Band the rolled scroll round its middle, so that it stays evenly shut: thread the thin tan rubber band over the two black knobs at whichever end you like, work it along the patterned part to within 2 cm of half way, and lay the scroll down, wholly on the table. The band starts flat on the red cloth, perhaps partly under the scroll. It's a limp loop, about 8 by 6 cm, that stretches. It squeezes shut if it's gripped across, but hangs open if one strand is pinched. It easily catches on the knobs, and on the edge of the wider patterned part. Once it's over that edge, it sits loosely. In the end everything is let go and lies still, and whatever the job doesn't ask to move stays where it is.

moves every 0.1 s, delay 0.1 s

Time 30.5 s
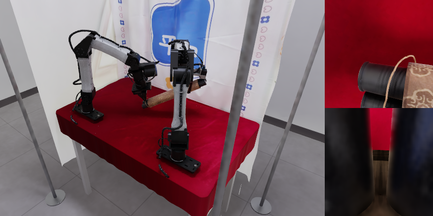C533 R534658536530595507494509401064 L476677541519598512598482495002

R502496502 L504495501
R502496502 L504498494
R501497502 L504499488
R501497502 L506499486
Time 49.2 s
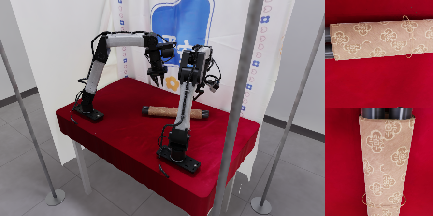C533 R542667536483598504491502400094 L496655539516599497598484493021

L496485505502500496500
L496484505502500496500
L496484505502500496500
L496484505502500496500
L496484505502500496500
L496484505502500496500
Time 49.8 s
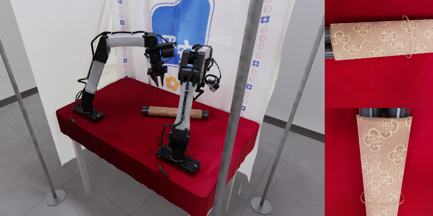C533 R542667536483598503491502400094 L496654539516599497598484493021

L496485505502500497500
L497488505502500497500
L498493504
L500497503
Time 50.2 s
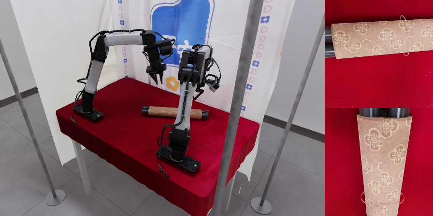C533 R542666536483598503491502400094 L495651540519598497598481492021

L500498503
L500498503
L500498503
L500498503
L500498502
L500498502
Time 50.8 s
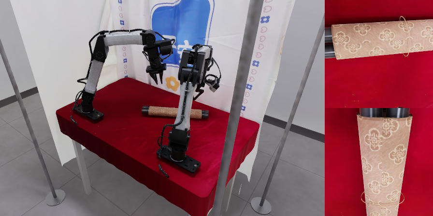C533 R542666536483598503491502400094 L495651540519598498598481492021

L500498502
L500498502
L500498502
L500498501
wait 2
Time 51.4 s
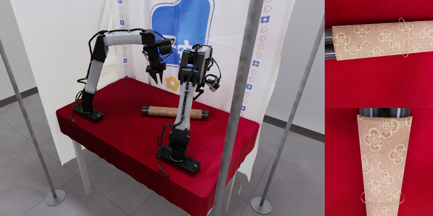C533 R542666536483598503491502400094 L495651541519598499598481492021

done
